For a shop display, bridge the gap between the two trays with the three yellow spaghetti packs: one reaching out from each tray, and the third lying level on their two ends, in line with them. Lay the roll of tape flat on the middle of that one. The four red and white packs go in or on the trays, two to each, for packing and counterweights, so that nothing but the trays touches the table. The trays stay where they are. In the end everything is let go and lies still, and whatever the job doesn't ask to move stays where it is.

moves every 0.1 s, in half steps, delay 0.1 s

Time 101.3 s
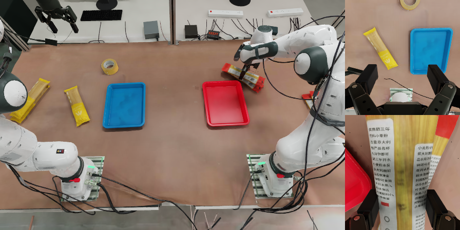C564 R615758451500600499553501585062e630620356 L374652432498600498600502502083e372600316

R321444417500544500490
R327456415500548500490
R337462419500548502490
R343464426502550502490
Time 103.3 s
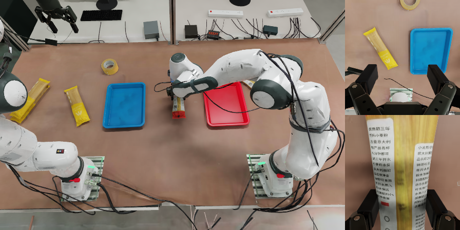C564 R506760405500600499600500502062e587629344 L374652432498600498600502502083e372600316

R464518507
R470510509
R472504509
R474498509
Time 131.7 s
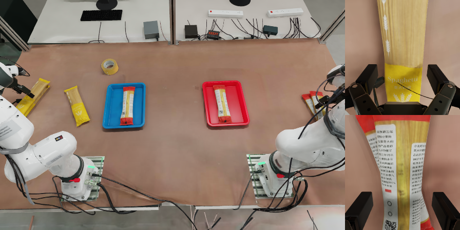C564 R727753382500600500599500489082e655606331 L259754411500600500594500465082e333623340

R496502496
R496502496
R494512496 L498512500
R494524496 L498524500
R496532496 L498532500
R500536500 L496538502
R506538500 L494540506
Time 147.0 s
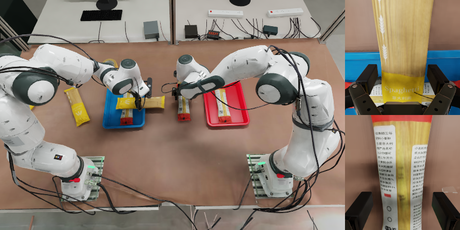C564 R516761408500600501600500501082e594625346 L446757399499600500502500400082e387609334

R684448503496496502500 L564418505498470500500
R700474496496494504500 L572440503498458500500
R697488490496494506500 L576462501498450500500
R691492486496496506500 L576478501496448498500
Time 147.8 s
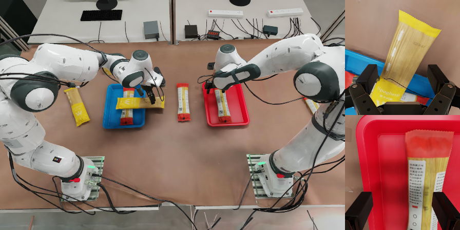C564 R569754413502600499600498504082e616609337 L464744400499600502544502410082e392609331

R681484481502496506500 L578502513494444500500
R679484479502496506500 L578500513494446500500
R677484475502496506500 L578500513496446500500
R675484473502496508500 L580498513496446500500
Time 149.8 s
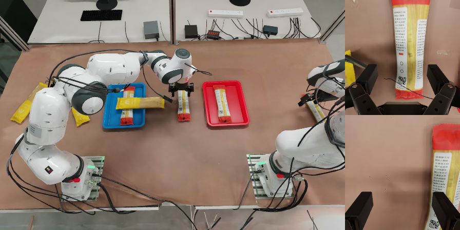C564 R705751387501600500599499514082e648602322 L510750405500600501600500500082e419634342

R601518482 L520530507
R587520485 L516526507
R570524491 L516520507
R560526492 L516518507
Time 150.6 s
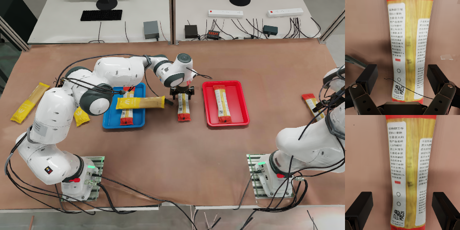C564 R724756380500600498599501514082e656606329 L511759405499600499600501500082e422639344

R518526513 L516510509
R515522515 L516510509
R515516515 L516506509
R515510515 L518502509
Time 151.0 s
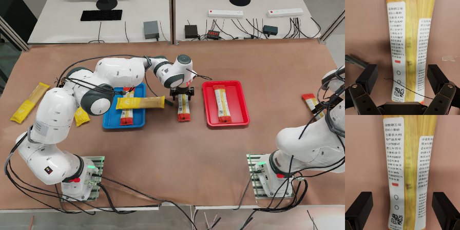C564 R725760379499600497599501514082e657608332 L511761405499600499600501500082e422640344

R515506515506500500500 L518500509
R515504515506500500500 L518498509
R513504515506498500500 L516498509
R512504512 L514498507
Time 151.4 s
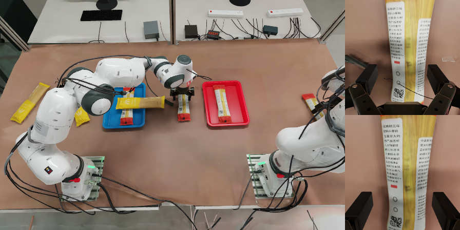C564 R726760380500600498599501514082e658608333 L511761405499600499600501500082e422641344

R510504508 L514498507
R506502504 L510500502
R502502502 L506500500
hold
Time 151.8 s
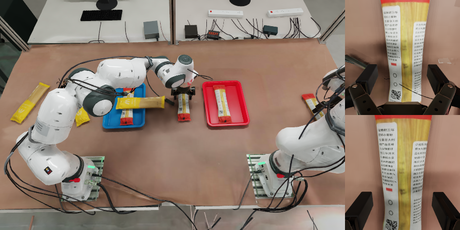C564 R727761381499600500599501515082e659609334 L513761406500600500600500500082e423642344

hold
hold
hold
hold
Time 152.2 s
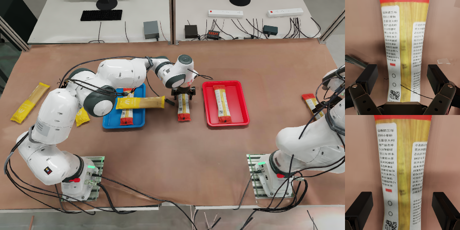C564 R727761381499600500599501515082e659609334 L513761406500600500600500501082e424642344

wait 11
L502508496
L506520494498498502500
L508528494
L508536496
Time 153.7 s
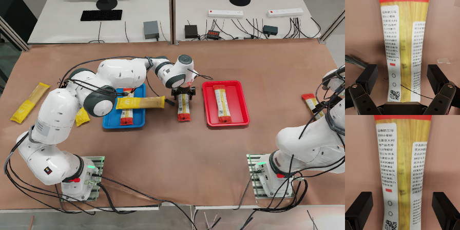C564 R727761381499600500599501515082e659609334 L513761406500600500600500500082e424642344

L508538498
L512530500
L514528503
L514526505
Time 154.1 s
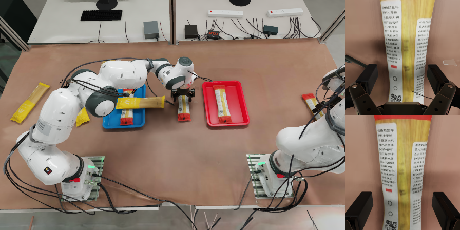C564 R727761381499600500599501515082e659609334 L512765405499600498600501500082e424644345

L516526505
L516528505
L516522505
L514520505
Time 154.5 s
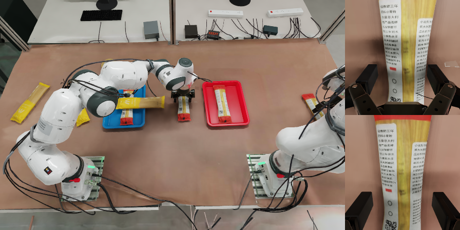C564 R727761381500600500599501515082e659609334 L513767405499600498600501500083e425645345

L514516507
L514512507
L514510507
L512510506
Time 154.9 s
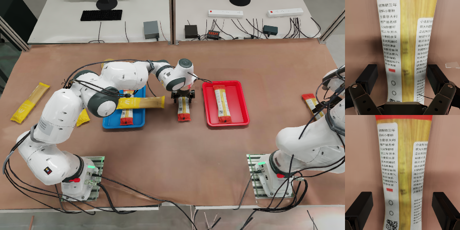C564 R727761381499600500599501515082e659609334 L513768405499600498600501500083e425646345

L508508504
L504506504
hold
hold
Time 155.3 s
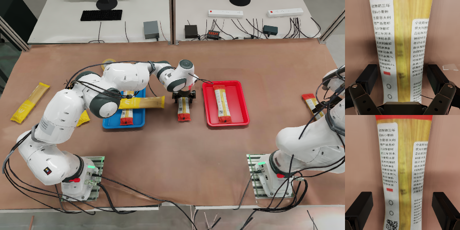C564 R727761381499600500599501515082e659609334 L515770405500600499600500500083e426648345

L498496502
L496496502
L496498500
L496498500
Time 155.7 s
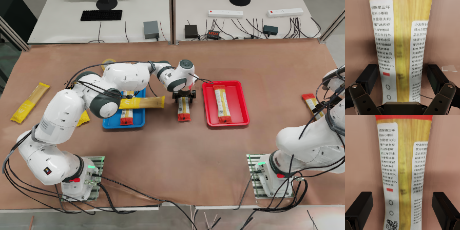C564 R727761381499600500599501515082e659609334 L515770406500600499600500501083e426648345

L496498500
L496498500
L496498500
L496498500
L496498500
L496498500
L496498500
L496498500
L496498498
L496498498
L498498498
L498498498500500500460
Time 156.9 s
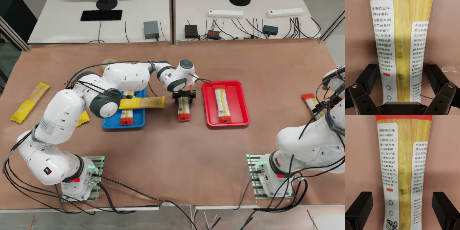C564 R727761381499600500599501515082e659609334 L515770406500600499600500501083e426648345

L498498498500500500460
L498498498500500500460
L498500496500500500460
L498502496500500500460
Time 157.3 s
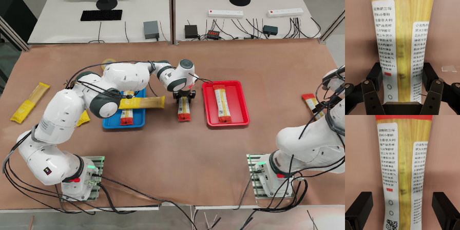C564 R727761381499600500599501515082e659609334 L515769406500600499600500501063e426648345

L498502496500500500460
L498502496500500500460
L498502496
hold
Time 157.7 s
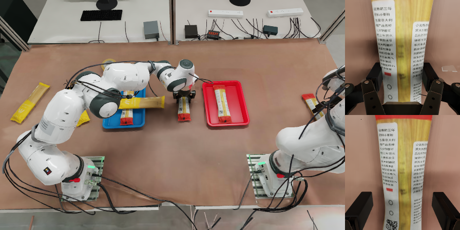C564 R727761381499600500599501515082e659609334 L515769406500600499600500501063e426648345

hold
hold
L500484500
L500468500
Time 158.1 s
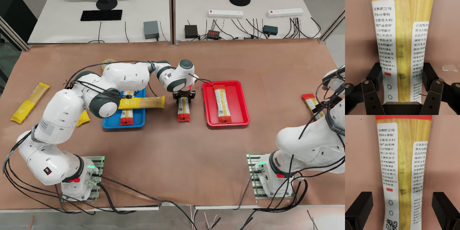C564 R727761381499600500599501515082e659609334 L514769406500600500600501501063e426647345

L500424500
L502380502
L480344503
L456326498
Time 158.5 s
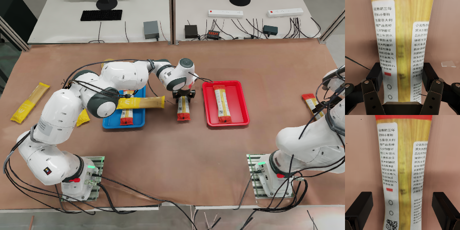C564 R727761381499600500599501515082e659609334 L514764406499600500600501501063e424643344

L404356492
L361396482
L331440475494502498490
L321466473494502494490
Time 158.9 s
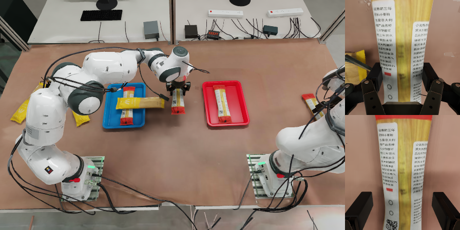C564 R727761381499600500599501515082e659609334 L501746407497600502600503502063e415628340

L325476471494502492490
L331476469496502492490
L337470472496502490490
L343466474498502490490
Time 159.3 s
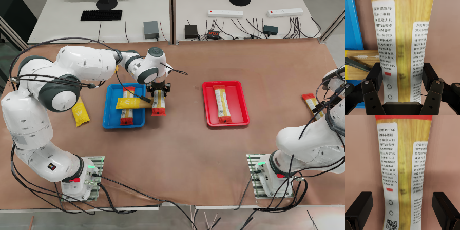C564 R727761381499600500599501515082e659609334 L472747404496600499600505502063e402615334

L347462480500502490490
L347462484502502490490
L360464488502502490490
L374466495502502490490
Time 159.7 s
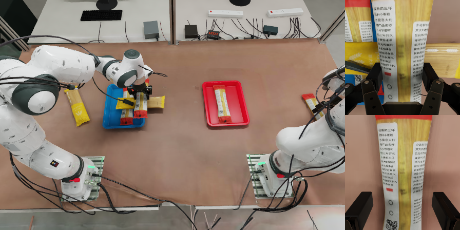C564 R727761381499600500599501515082e659609334 L446747399496600498600504501063e391606326

L398470500504502490490
L418474505504502490490
L442480508504502490490
L455486512504502492490
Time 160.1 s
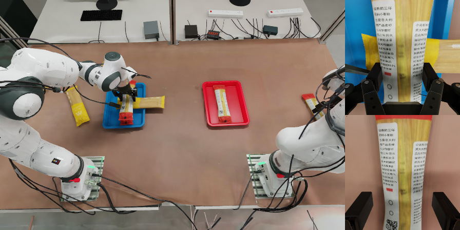C564 R727761381499600500599501515082e659609334 L426747396496600497600504501063e384602320

L475494517504502492490
L487500522504502492490
L501502526504502490490
L511504528504502492490
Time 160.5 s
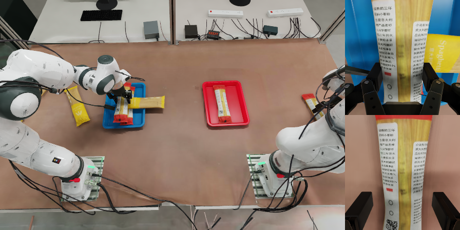C564 R727761381499600500599501515082e659609334 L419750394496600497600504501063e383602319

L517506533504502492490
L521506535504502492490
L521506537504502492490
L519504537504502492490
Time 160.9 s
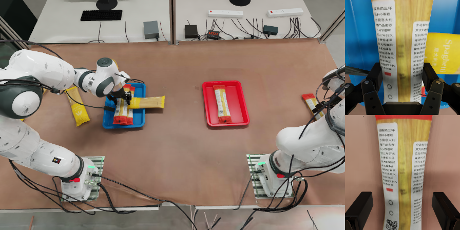C564 R727761381499600500599501515082e659609334 L418753394497600498600503501063e383602320

L519498537504502494490
L517492537504502494490
L517490535502502494490
L517490535502502494490
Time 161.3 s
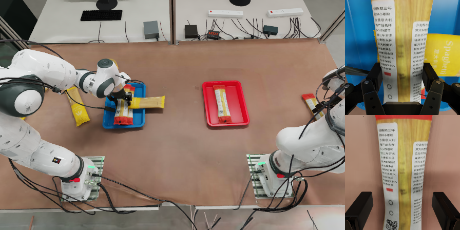C564 R727761381499600500599501515082e659609334 L419755394497600498600503501063e383603321

L517490535502502494490
L517490535502502494490
L517490535502502494490
L515492529
L509494518
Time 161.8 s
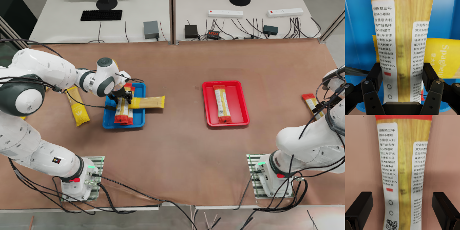C564 R727761381499600500599501515082e659609334 L420754397499600499600501500063e384603322

L506498506
hold
L498500494
L498498494
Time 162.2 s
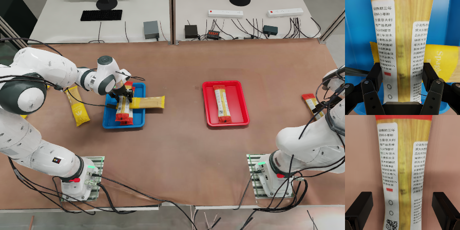C564 R727761381499600500599501515082e659609334 L421754399500600499600500500063e384603323

L498498496
L498498496
L498498496500500500520
L498498496500500500520
L498498496500500500520
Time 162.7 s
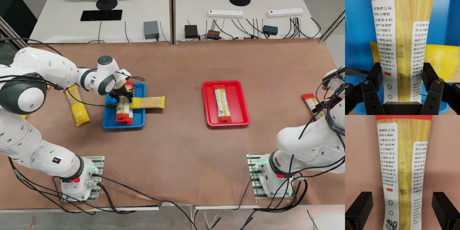C564 R727761381499600500599501515082e659609334 L421754399500600499600500500066e384603323

L498498496500500500514
L498498494
L496500494
L496502492
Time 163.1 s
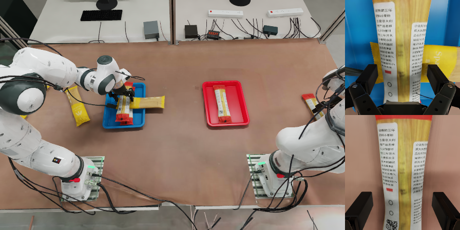C564 R727761381499600500599501515082e659609334 L421753399500600500600500500082e384603323

L496502492
L496502492
L496502492
L498500494
hold
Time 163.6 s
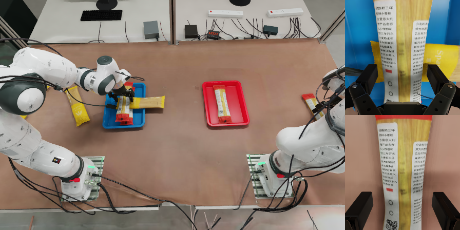C564 R727761381499600500599501515082e659609334 L421753398500600499600500500082e384603323

L500480500
L502462500
L488424510
L475392517
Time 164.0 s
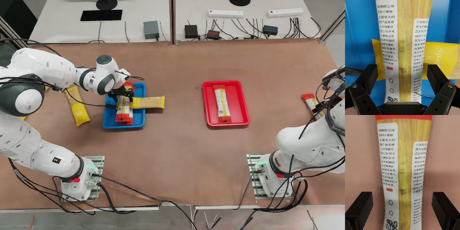C564 R727761381499600500599501515082e659609334 L420751398500600499600500500082e383602320

L432398545504502500500
L393416570506504500500
L359452584510506498500
L340484590510508498500
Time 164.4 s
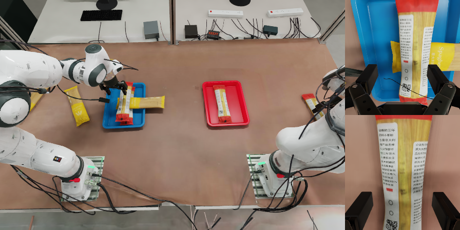C564 R727761381499600500599501515082e659609334 L410737403500600501600500498082e378599311

L334502587512510498500
L338510586514512499500
L341512582514512499500
L339516578514512499500
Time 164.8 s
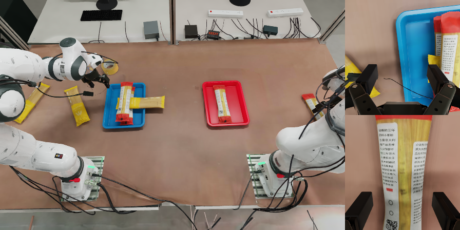C564 R727761381499600500599501515082e659609334 L384734413502600507600499493082e374599311

L335518574514512499500
L329518571516512499500
L323518563516512501500
L320518557514512501500
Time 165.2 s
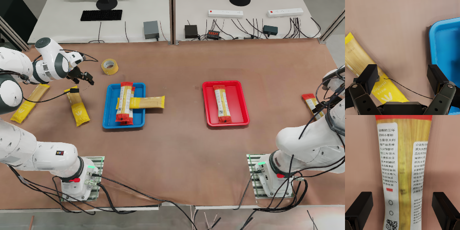C564 R727761381499600500599501515082e659609334 L359734420505599514599497486082e369599314

L316518547514512501500
L314518541514512503500
L311518533514512503500
L309520524514512503500
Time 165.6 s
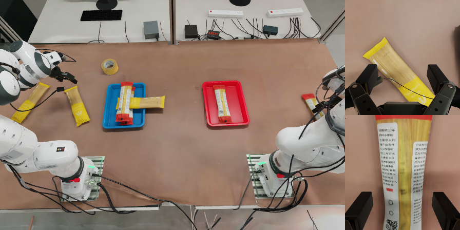C564 R727761381499600500599501515082e659609334 L333733422508597521598496479082e364601317

L309520512514512503500
L308522502512512502500
L310522490510512500500
L310520484510512500500
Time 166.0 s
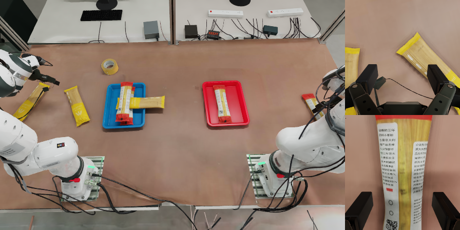C564 R727761381499600500599501515082e659609334 L306733421510595529596499473082e358603321

L311522476508512500500
L311524470508510500500
L323540467504506500500
L337556468
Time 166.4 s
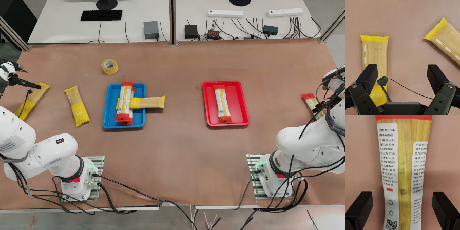C564 R727761381499600500599501515082e659609334 L281733414512593535594500467082e349606324

L367578475
L395594484
L424602493
L442602500
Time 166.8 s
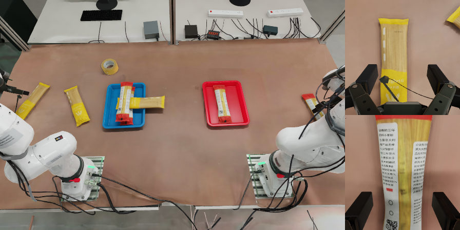C564 R727761381499600500599501515082e659609334 L263739408513592537594501466082e339612328

L458592504
L464582507
L468572509
L470564507
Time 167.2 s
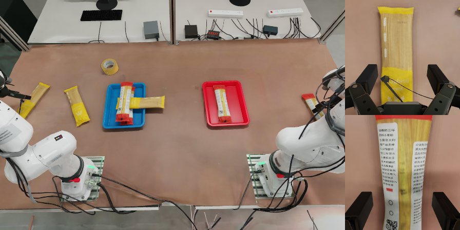C564 R727761381499600500599501515082e659609334 L260749407514592536594499465082e334617333

L472558507
L472554505
L472550505
L474548505
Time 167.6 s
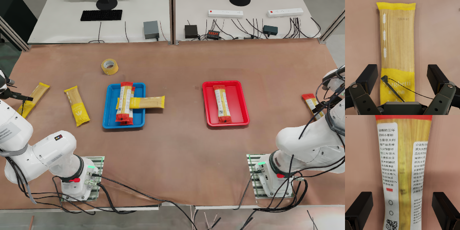C564 R727761381499600500599501515082e659609334 L260754407514592536594499465082e332619334

L474542505
L474538505
L474532505
L476530505
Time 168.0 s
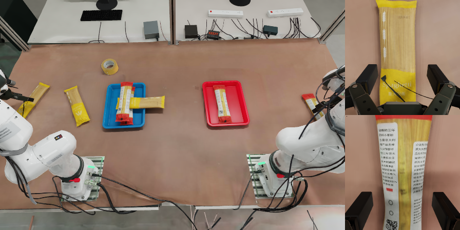C564 R727761381499600500599501515082e659609334 L259756407514592536594499465082e331621335

L476530503
L476530503
L480530503
L486522503
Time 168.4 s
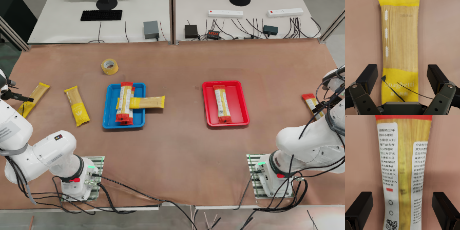C564 R727761381499600500599501515082e659609334 L258757407513593535594500466082e331622336

L492512504
L496502502
L500494500
L502490498
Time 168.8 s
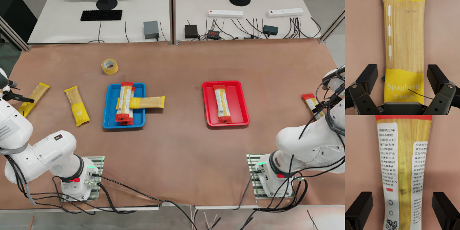C564 R727761381499600500599501515082e659609334 L256761408512593534594500466082e329624337

L504492496
L506494496
L506494496
L506494496
L506494496
L506494496
L506496494
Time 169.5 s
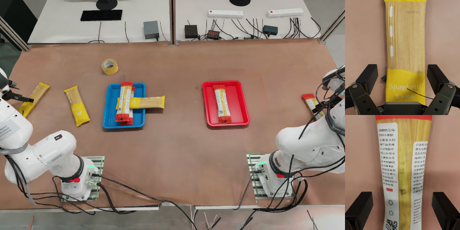C564 R727761381499600500599501515082e659609334 L256760408512593535594501466082e329624337

L508498494
L506500494
L504500496
hold
